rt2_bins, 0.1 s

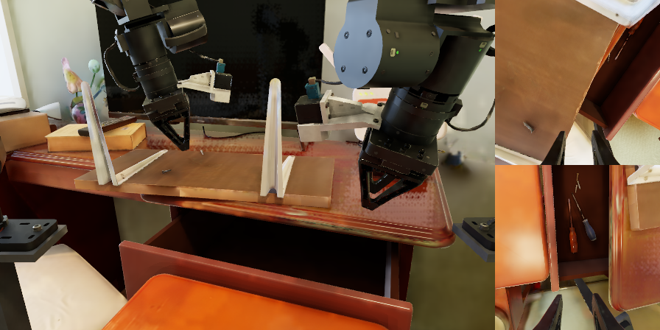R -46 -141 302, 33 20 -92, 90 -36 25, 31. L 157 128 316, 12 -26 -96, -98 -20 -7, 27. Camera -436 -8 464, 95 4 -31, 3 -100 -2

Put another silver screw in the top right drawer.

0 128 128 128 128 128 128 174 142 136 123 136 134 160 177
